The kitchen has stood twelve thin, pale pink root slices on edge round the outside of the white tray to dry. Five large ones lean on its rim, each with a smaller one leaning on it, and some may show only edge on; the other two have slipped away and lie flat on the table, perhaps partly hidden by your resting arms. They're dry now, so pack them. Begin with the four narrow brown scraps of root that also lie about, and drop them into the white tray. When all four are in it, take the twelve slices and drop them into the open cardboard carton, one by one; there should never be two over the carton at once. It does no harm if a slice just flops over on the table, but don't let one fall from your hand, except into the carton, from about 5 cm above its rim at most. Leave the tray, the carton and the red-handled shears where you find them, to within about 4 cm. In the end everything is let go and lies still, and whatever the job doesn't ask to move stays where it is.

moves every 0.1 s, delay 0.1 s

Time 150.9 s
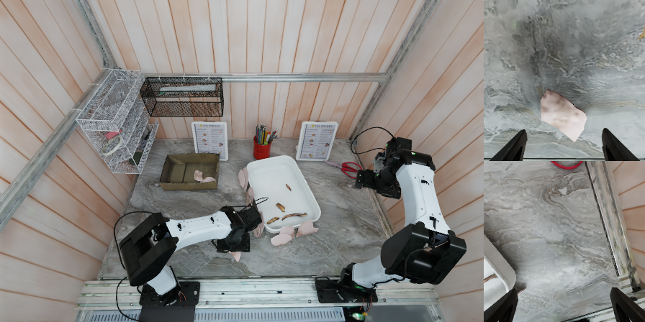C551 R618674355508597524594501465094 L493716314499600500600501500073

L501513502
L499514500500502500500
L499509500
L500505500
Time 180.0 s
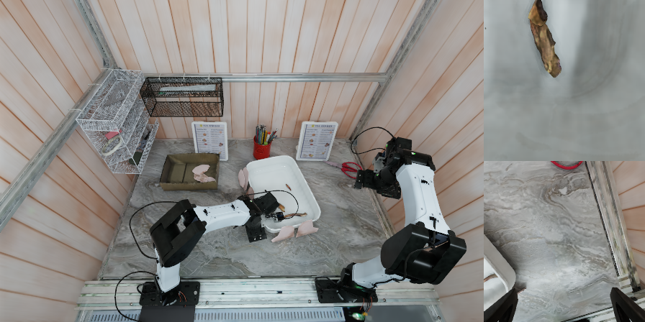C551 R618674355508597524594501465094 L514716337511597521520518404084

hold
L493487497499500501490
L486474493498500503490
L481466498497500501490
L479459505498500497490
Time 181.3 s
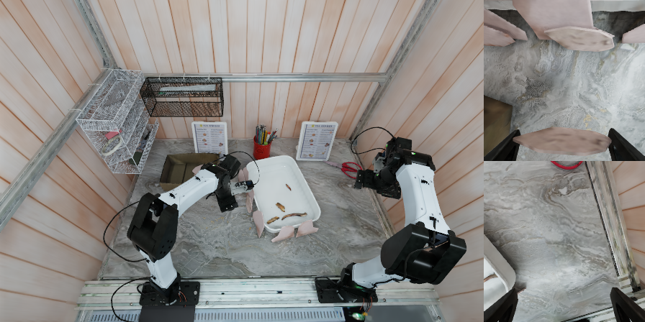C551 R618674355508597524594501465094 L484700361510598518530515406084

L452480538497506497490
L452480537496506497490
L452480537497506497490
L453479538497505497490
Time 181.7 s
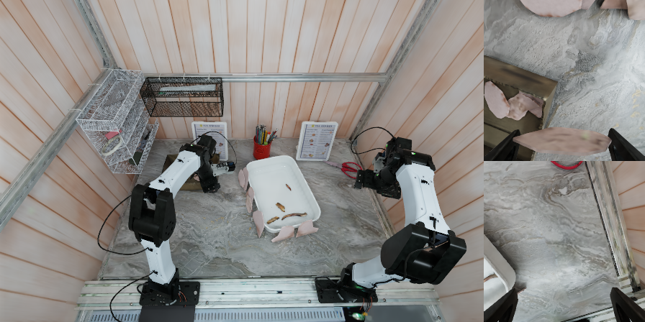C551 R618674355508597524594501465094 L466694378511598518532514406084

L453486541499506497490
L453493544501507497490
L457513544503509498490
L462528545505512499490
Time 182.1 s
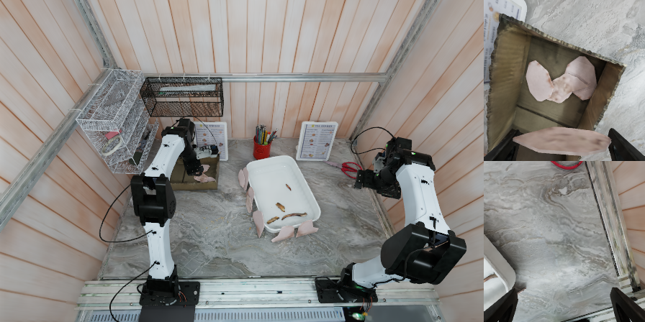C551 R618674355508597524594501465094 L449691397511597521532516407084

L473536529503512500490
L480534519501512501490
L491516509502509500514
L498502506503507500511
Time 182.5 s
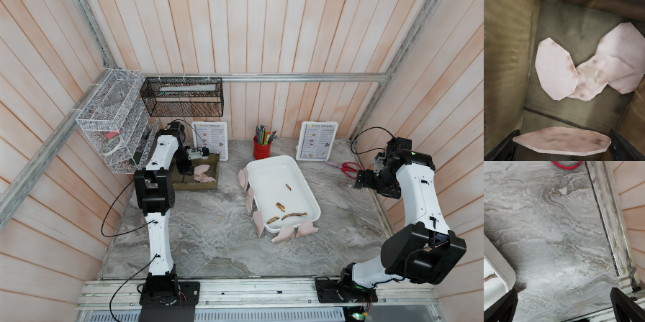C551 R618674355508597524594501465094 L438705404510598517525514404085

L501493505504504499509
L501492504504503499500
L501492503503502499500
L501492502503502498500
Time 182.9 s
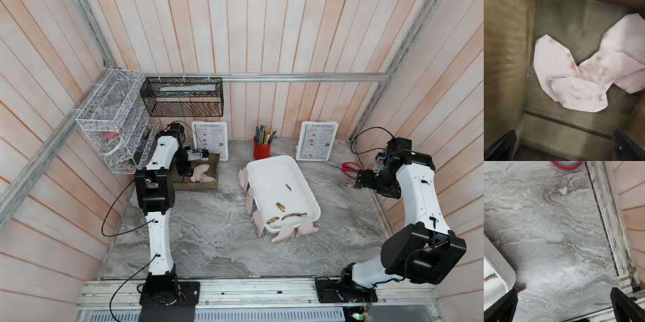C551 R618674355508597524594501465094 L437706405510598518522515404093

L501492501502502498500
L501493501
L501493500
L501493500
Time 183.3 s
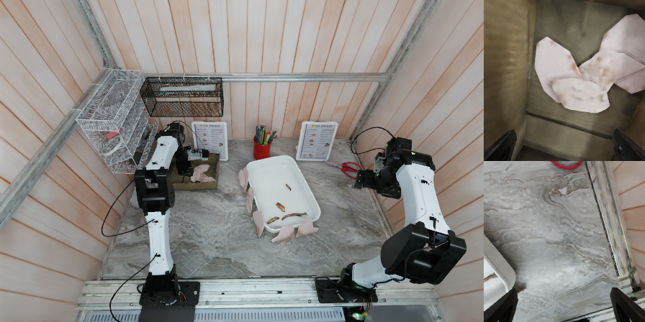C551 R618674355508597524594501465094 L438706406511598519520516403093

L500493500
L500493500
L500494500
L500494501
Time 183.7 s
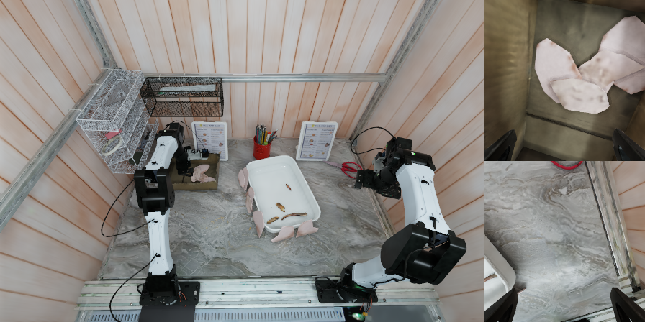C551 R618674355508597524594501465094 L438706406512597519520516403093

L500495501
L500497500
hold
hold
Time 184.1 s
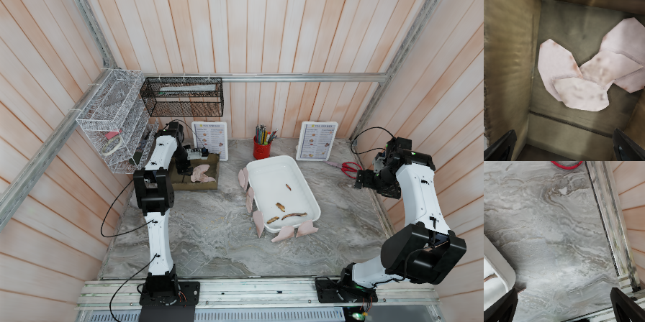C551 R618674355508597524594501465094 L438704406512597520520517404093

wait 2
L504488494499498502500
L508476488498496504500
L525471480501484504492
L539470473504473503492
L554476459503465501487
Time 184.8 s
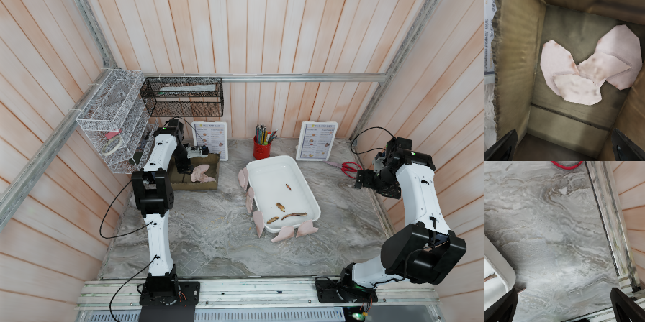C551 R618674355508597524594501465094 L440698402510597521527518405089

L557483457503459500491
L552489459503455500488
L548494459502453500492
L546498455502452500487
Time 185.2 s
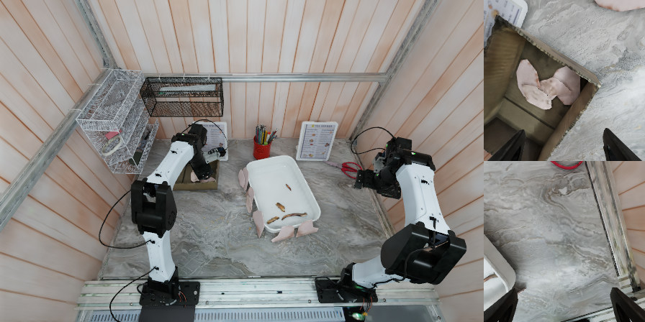C551 R618674355508597524594501465094 L461689386503597525554519418073

L544500451502453501491
L543502449503453501487
L543503451505454502492
L543505453506455502487
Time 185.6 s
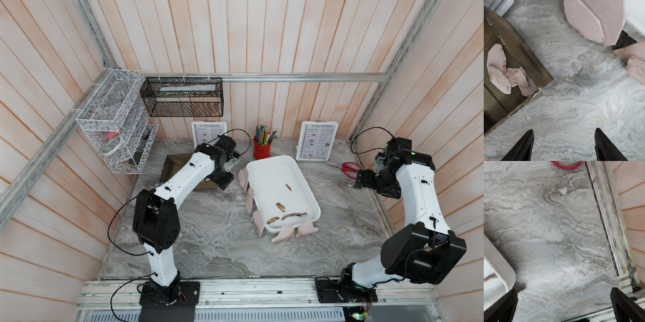C551 R618674355508597524594501465094 L480686370496596527580519443057

L543506455507455503491
L542506456508456503485
L542506458509456503490
L544512461510457503489
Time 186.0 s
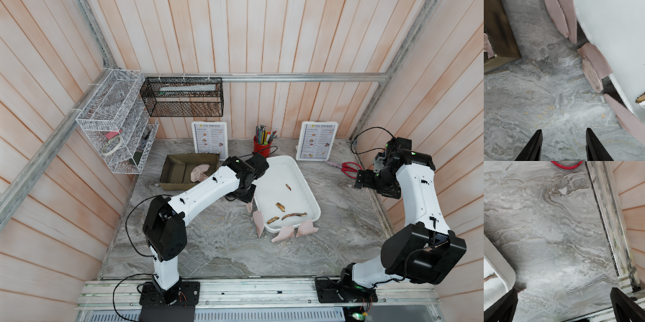C551 R618674355508597524594501465094 L499685354490595529595518475040

L544518461511457503494
L539520472509461500493
L533520483508466497500
L515516496507475500500
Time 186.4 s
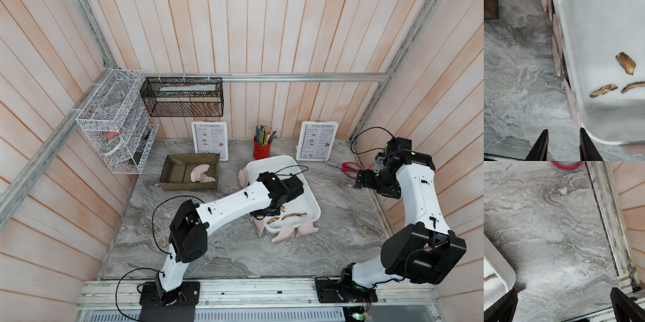C551 R618674355508597524594501465094 L518687340486594531599513508030

L501513503505483503500
L494512503504490506500
L493512503503495508500
L493512503503497508500
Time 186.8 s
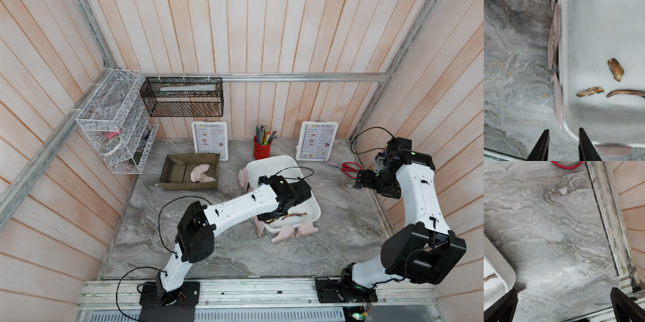C551 R618674355508597524594501465094 L522688339486594531597506524029

L493512504502498509500
L494511504502499508500
L495507503502500506500
L497502502502500503500
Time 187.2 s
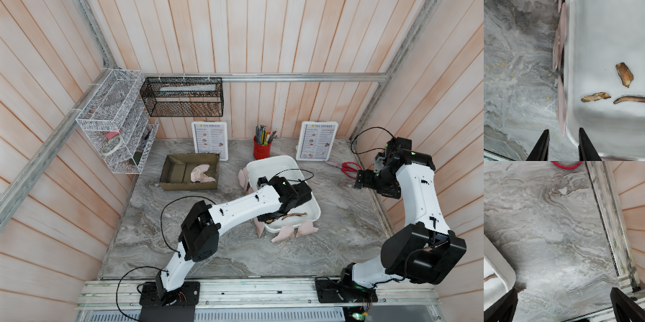C551 R618674355508597524594501465094 L520691340479593531595512527029

L498498500
hold
L500499498
L501499498
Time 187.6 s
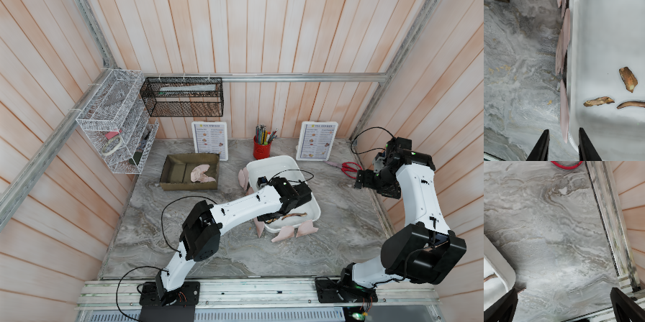C551 R618674355508597524594501465094 L519691341478592533595513528029

L501499498
hold
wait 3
L501508505501499497500
L502516511502498494500
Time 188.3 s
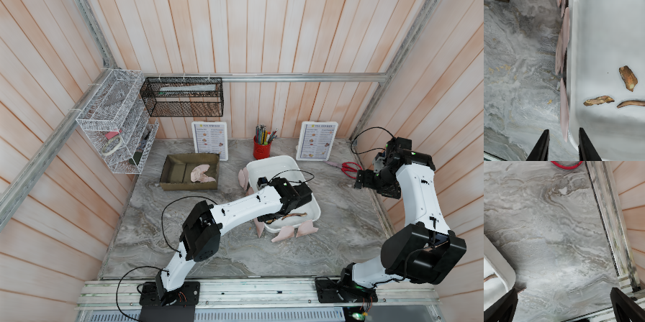C551 R618674355508597524594501465094 L520691341478592533595513527029

L501521511502498494500
L503517511502499494500
L502510507501500495493
L500508502500501498493
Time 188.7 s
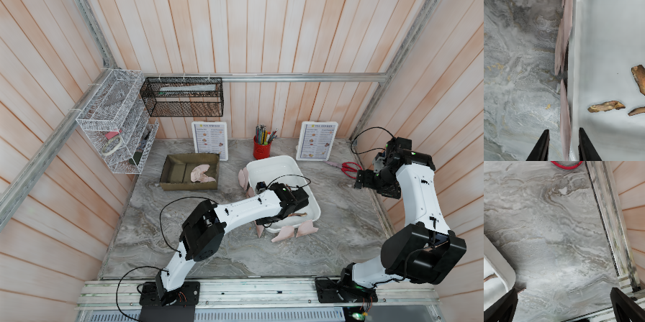C551 R618674355508597524594501465094 L519699341477592532595514528027

L500505500
hold
L502498502500501497500
L501498502
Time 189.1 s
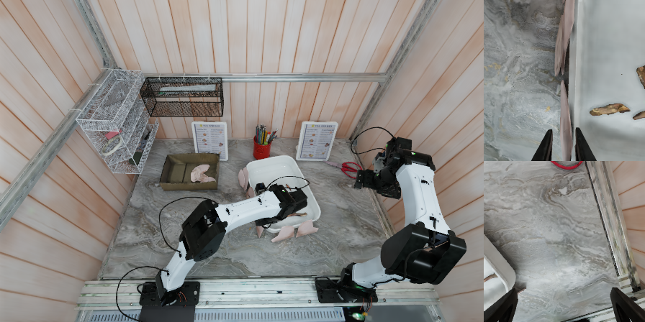C551 R618674355508597524594501465094 L518701341476592532595515528023

L501498502
L502497501
L502496501
L501497501
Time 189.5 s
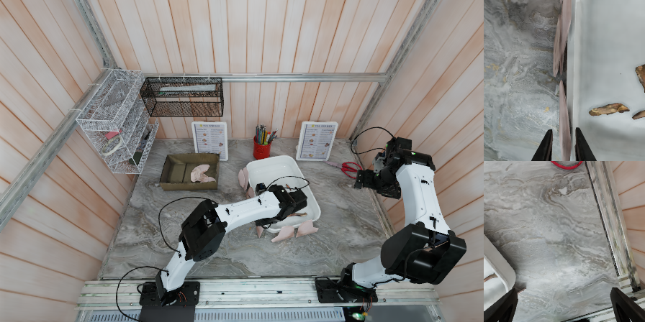C551 R618674355508597524594501465094 L518701341477592533595514527023

hold
hold
L499502500
hold
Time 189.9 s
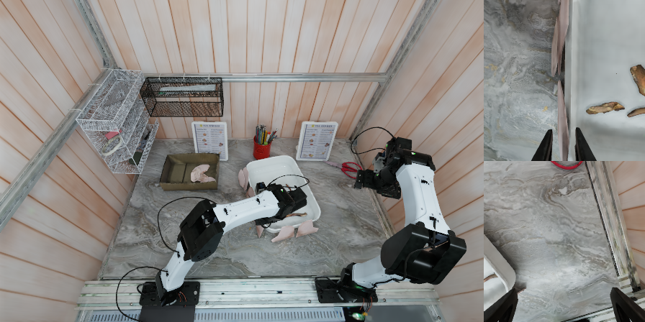C551 R618674355508597524594501465094 L519700341479592533596512527023

hold
L499501500500500501477
L499501500500500501477
L499501500500500501492
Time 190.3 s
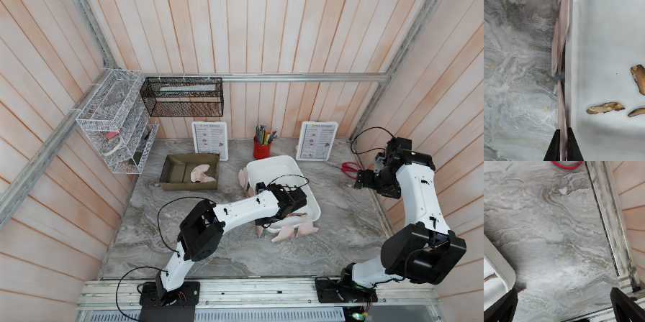C551 R618674355508597524594501465094 L518700341479592532596513526006

L502499501
L502499501
L502499501
L502499501
L502499501
L502499501
L502499501
L502499501
L502499501
L502499501
hold
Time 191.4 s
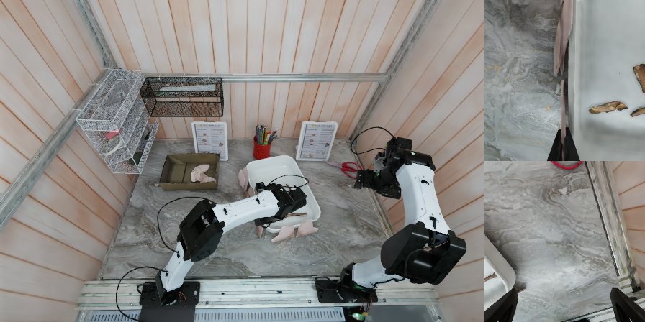C551 R618674355508597524594501465094 L518700341478592532596513526003

hold
hold
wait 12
L492487495499500502497
L486472491498500504497
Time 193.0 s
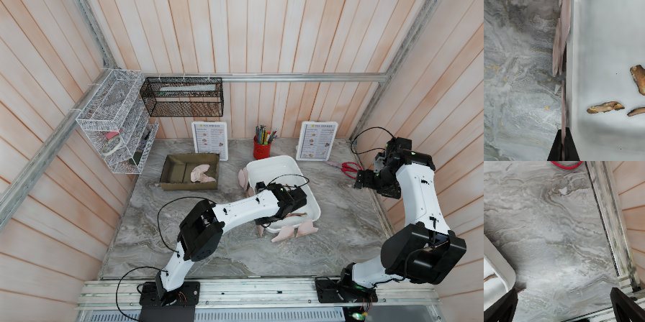C551 R618674355508597524594501465094 L518699341479592532596513527003

L478465497500498502497
L471462505501495499497
L459464522505489494497
L449464539508484489497
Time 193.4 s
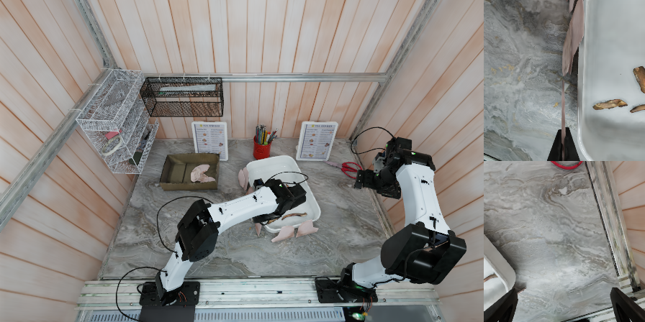C551 R618674355508597524594501465094 L515693342477592531595514529003

L439468544508482488497
L439471544508482487497
L441473542508483488497
L443474542507485488497
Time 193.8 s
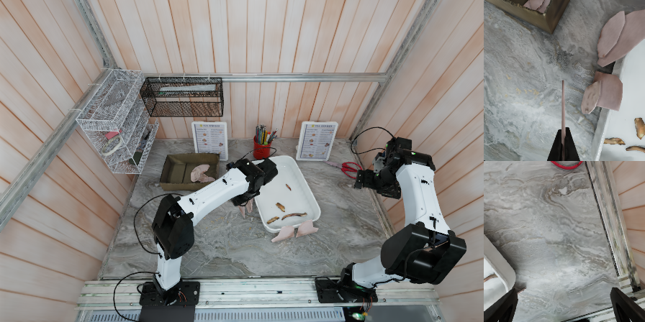C551 R618674355508597524594501465094 L494684356478592532586503551003

L443473543508485488497
L443471544509485488497
L444469545509486488497
L446467546510486488497
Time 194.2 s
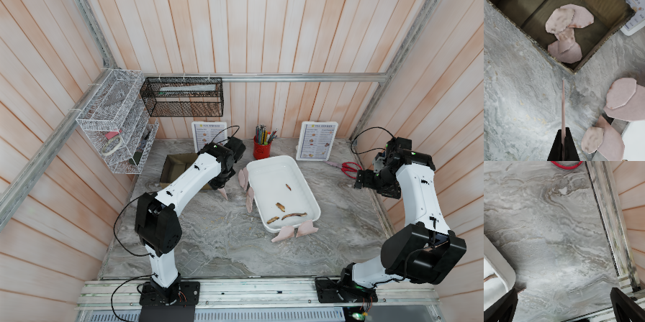C551 R618674355508597524594501465094 L473678370478592532572494569003

L446468546510487488497
L447476544507487488497
L450488553509497487497
L453496562513506486497
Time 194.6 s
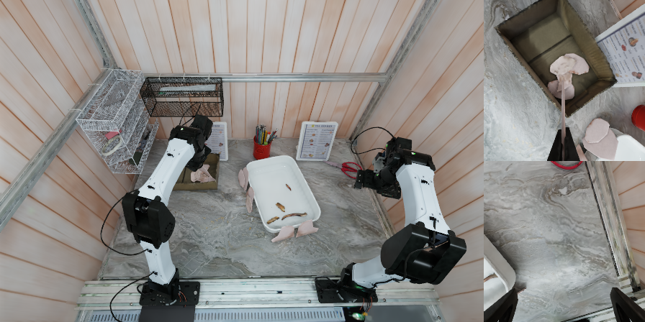C551 R618674355508597524594501465094 L452668385481591537555479581003

L462517555512526489497
L471532550513542491497
L482546536510554496497
L488554527508559499497
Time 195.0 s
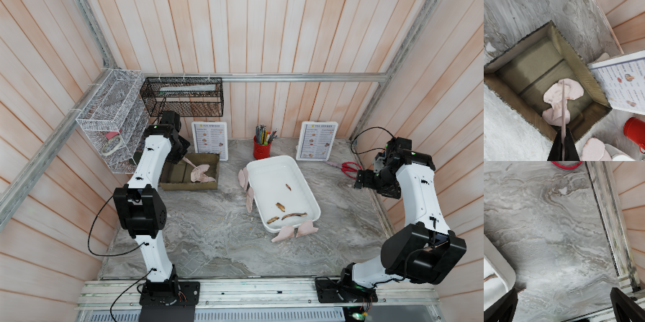C551 R618674355508597524594501465094 L435676398496591542562469572003

L490544522508552503497
L490533518507544506497
L496514514508531505497
L501501511508520503497
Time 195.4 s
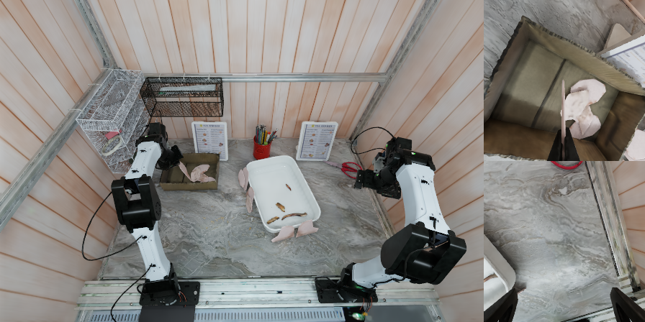C551 R618674355508597524594501465094 L428693401512592538587471541003

L504493511509513500497
L504490511509508499497
L503491511508506499497
L503491510507505498497
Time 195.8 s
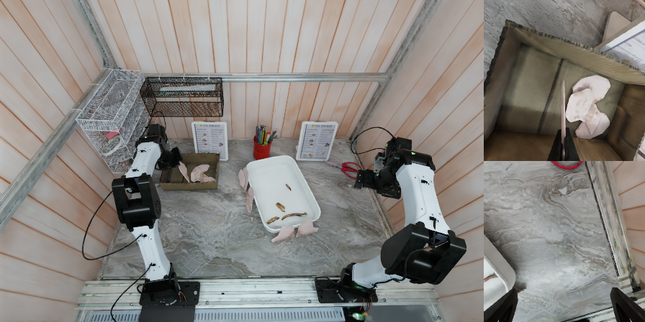C551 R618674355508597524594501465094 L428694402515591538591473531003

L502492507506503498497
L501494505504502499497
L500495502
L500497500
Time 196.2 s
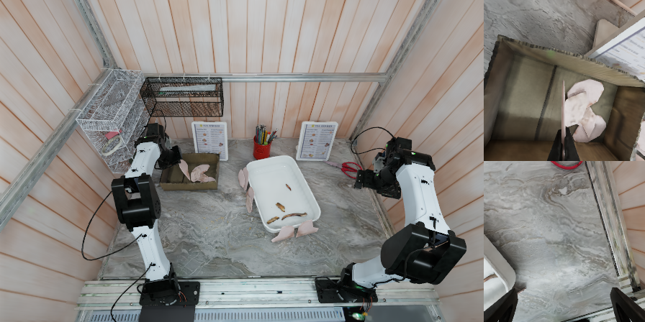C551 R618674355508597524594501465094 L429693404517589542592470526003

L500498499
L500498498
L500498498
L500498498
L500499498
L500498498
L500498499
L500497499
